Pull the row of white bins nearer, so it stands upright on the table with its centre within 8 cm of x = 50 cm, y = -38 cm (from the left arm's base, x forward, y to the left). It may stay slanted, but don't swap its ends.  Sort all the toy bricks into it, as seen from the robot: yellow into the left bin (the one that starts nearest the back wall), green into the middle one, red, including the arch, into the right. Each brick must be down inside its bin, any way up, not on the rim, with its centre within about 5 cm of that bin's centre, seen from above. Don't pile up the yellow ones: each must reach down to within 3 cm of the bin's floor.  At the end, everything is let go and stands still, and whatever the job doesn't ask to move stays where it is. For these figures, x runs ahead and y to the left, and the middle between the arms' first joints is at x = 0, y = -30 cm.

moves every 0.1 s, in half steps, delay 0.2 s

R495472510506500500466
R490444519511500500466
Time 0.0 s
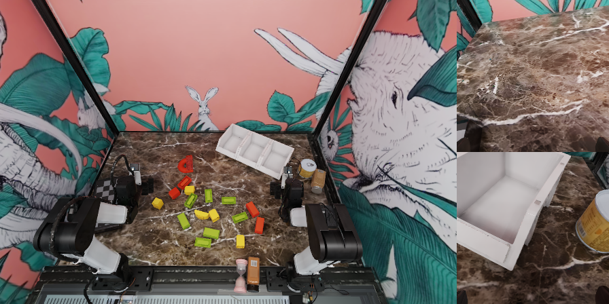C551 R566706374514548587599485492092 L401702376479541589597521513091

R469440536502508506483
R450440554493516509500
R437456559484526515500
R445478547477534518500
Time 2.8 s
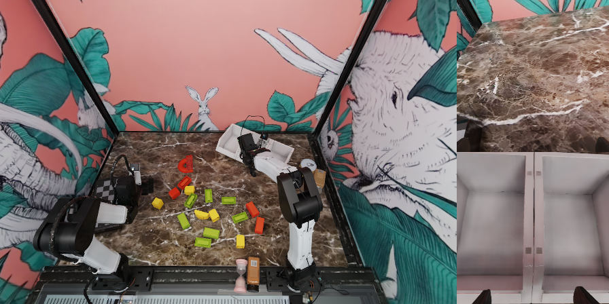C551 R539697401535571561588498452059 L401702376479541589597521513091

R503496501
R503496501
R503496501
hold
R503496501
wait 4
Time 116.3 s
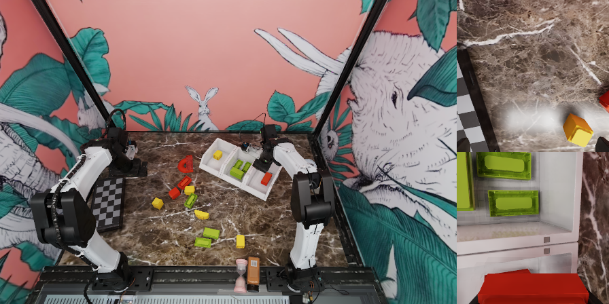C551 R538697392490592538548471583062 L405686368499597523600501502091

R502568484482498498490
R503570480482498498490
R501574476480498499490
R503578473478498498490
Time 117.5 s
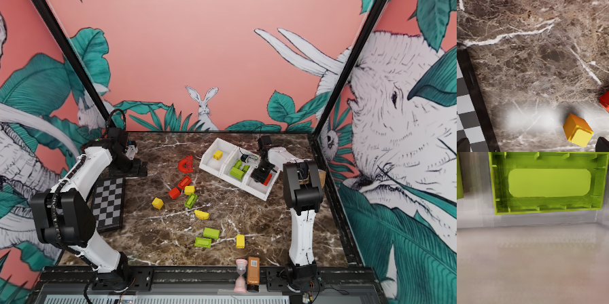C551 R540719390493597522549484586078 L405686368499597523600501502091

R496446495510498503500
R496422500517498504500
R496402501521498505500
R491380493519502505500
R485374484512508504500
R463382461502522506500
R447388441498536507500
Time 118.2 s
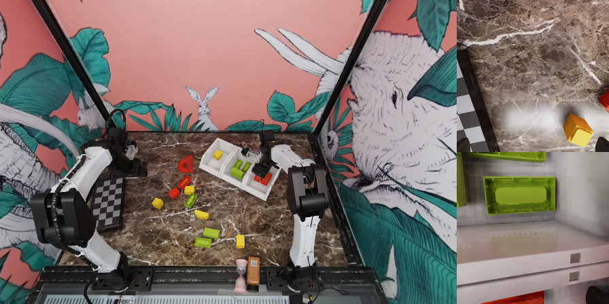C551 R540706392491594532550476583078 L405686368499597523600501502091

R427420423493540509500
R421448419490542508500
R442470432490540506500
R445482442491542505478
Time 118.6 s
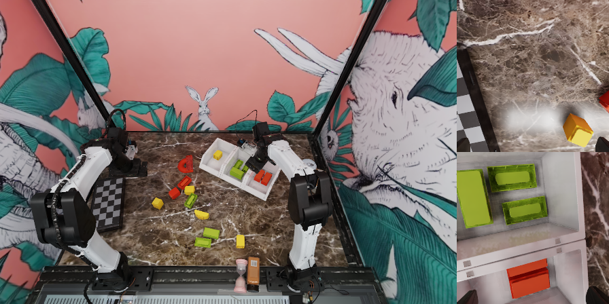C551 R531691387492593536562477575078 L405686368499597523600501502091

R442484445496546506478
R446482454498540505488
R440480455500540506500
R438478457503544507500
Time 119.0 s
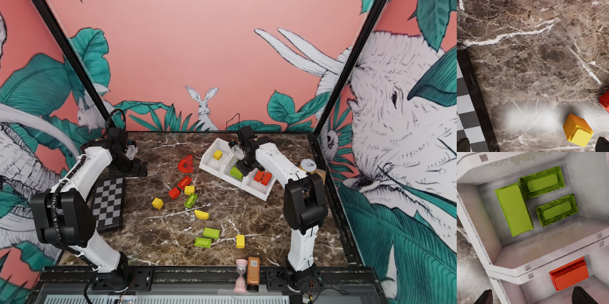C551 R520691380496595532576482563057 L405686368499597523600501502091

R450482464504540505500
R444488460505540507500
R441496458503544507500
R452498465501538504500
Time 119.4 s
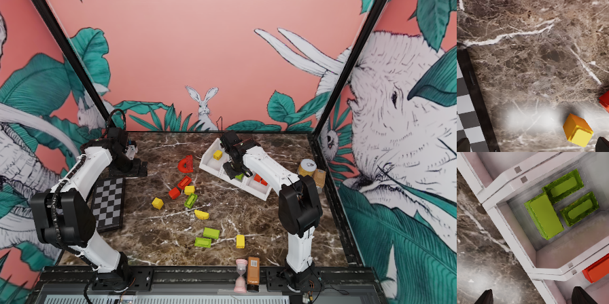C551 R509689375498594535586484548056 L405686368499597523600501502091

R445504463502540506500
R444512461501544504500
R456514463501538502500
R448516460501538504500
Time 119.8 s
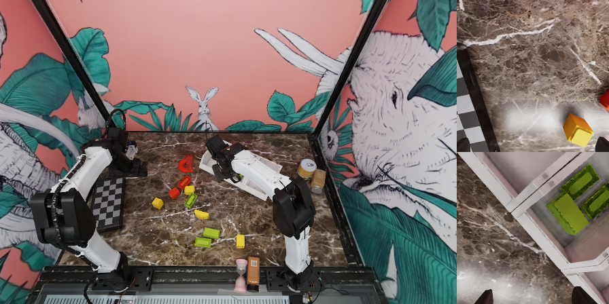C551 R497689370500593537595488529056 L405686368499597523600501502091

R448516460503542503500
R457512467503538503500
R451516461505538502500
R450520459505542502500
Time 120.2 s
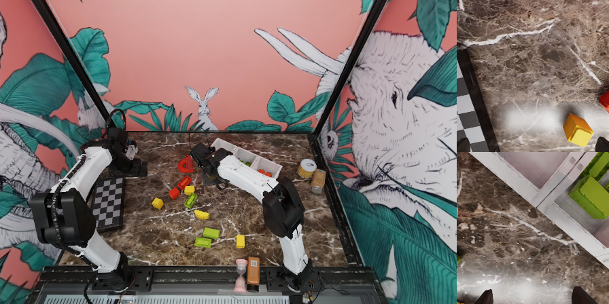C551 R488691365502592538599492514056 L405686368499597523600501502091

R457518465504538500500
R451524463505538502500
R454526460504540500500
R458524465506536500500
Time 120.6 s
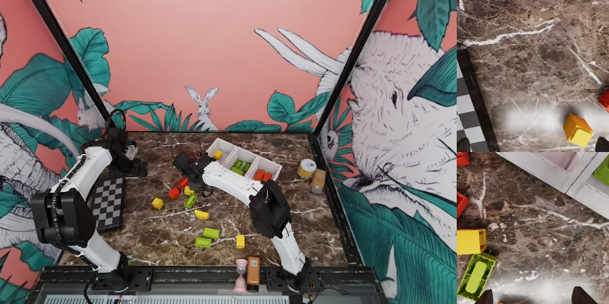C551 R477694361504592540600497497056 L405686368499597523600501502091

R453528462506536500500
R460528462506534498500
R465526466506532498500
R477524468505528496500
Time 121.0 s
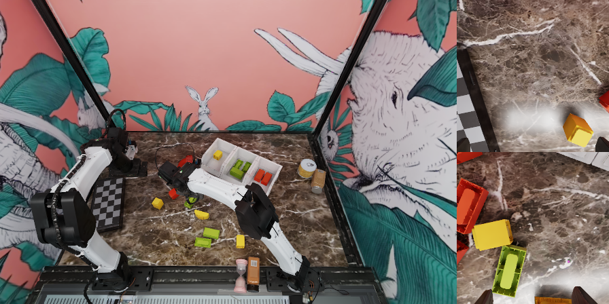C551 R466698356506591541598502480056 L405686368499597523600501502091

R490524474504522494500
R499524481503518492500
R504524483503514490500
R505522485502512489500
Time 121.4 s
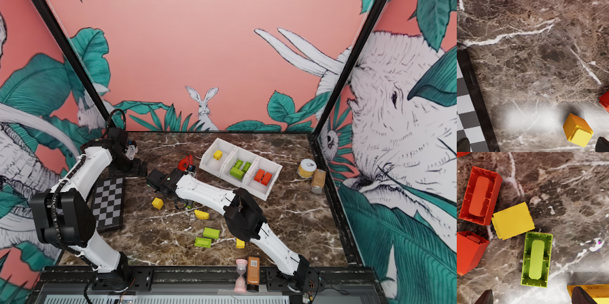C551 R458702353507591542594508467056 L405686368499597523600501502091

R505520485502508489500
R506518483502506489500
R508518482501504487500
R506516483504504488500
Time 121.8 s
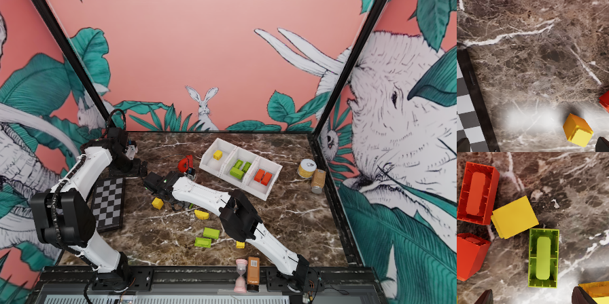C551 R456705352509591541592508462056 L405686368499597523600501502091

R508514486504502488500
R514510486501502487500
R515506488501500487500
R515504490501498487500
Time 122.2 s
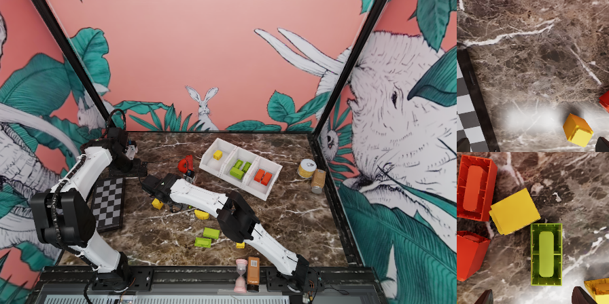C551 R455707351510591541591509459056 L405686368499597523600501502091

R517506489501498487500
R517506489501498487500
R517506489501498487500
R517506489501498487500
R517506489501496487500
R517506489501496487500
R517506489501496487500
R517506489501496487500
R517506489501496487500
R517506489501496487500
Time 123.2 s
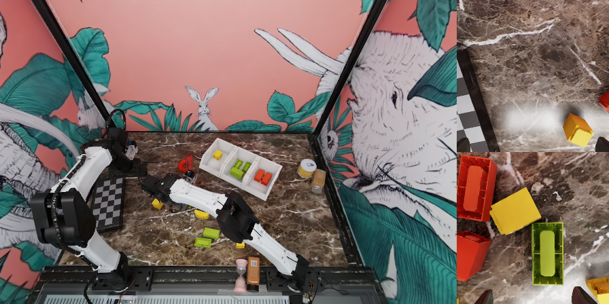C551 R455706352510591541590509458056 L405686368499597523600501502091

R515506490499498487500
R510502494499498492500
R507502497
hold
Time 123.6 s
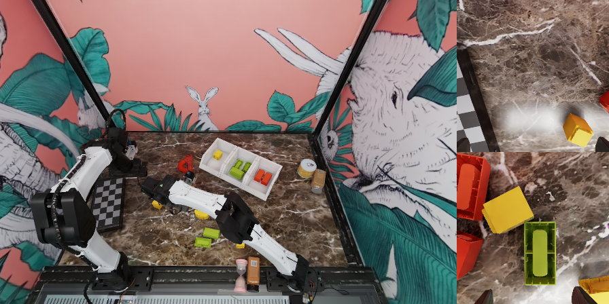C551 R456707350513590542591506459056 L405686368499597523600501502091

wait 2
R505516509491500499500
R508530516482500503500
R509548522475500503500
R511558528472500504500
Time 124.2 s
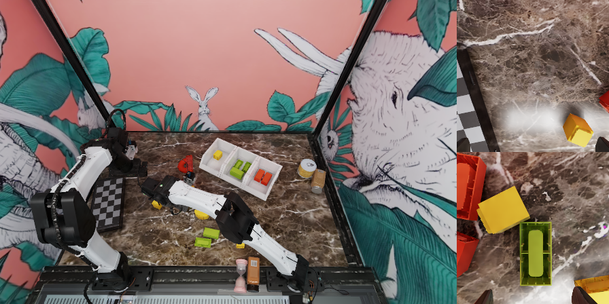C551 R457708350515590541591504459056 L405686368499597523600501502091

R509560529474500506500
R504560522478498504500
R494548513485498506500
R490538508490498506500
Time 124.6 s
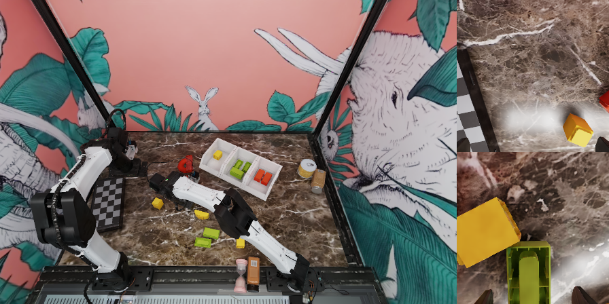C551 R461718355517594529590497458056 L405686368499597523600501502091

R488520507494498507460
R487514505495498508460
R493512503494498507464
R494512500494500507471
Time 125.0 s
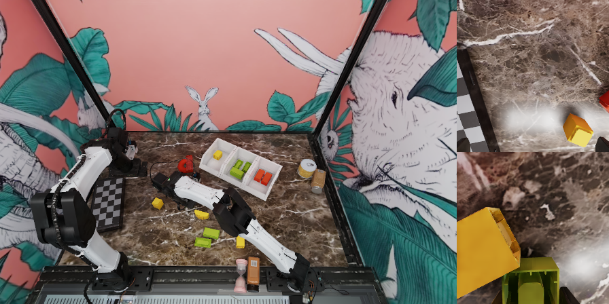C551 R460721355517595528591496458034 L405686368499597523600501502091

R494512500493500505471
R496514500493500505471
R494482502497500508490
R491452505501500513490
R502408510504500516490
R510364515505500519490
R533334535508502525490
